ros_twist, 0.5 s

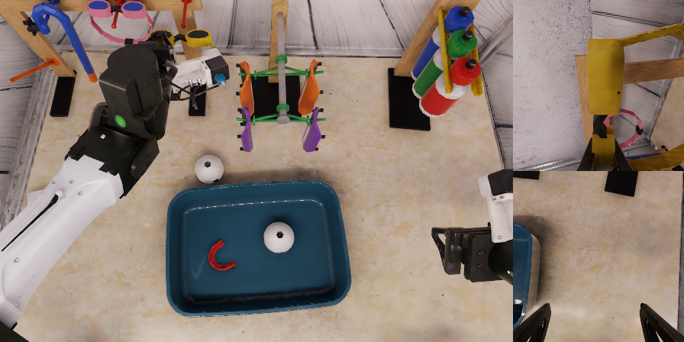R 252 -329 218, 52 6 -85, 10 -100 -1, 87. L 553 166 282, 97 5 -23, -23 1 -97, 16. Camera 154 -4 754, 34 1 -94, 2 -100 0

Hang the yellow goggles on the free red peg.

right_twist: {linear: {x: 0.000, y: 0.000, z: 0.000}, angular: {x: 0.00, y: 0.00, z: 0.00}}
right_gripper: {position: 0.088}
left_twist: {linear: {x: 0.006, y: 0.000, z: -0.001}, angular: {x: 0.00, y: 0.01, z: 0.00}}
left_gripper: {position: 0.000}
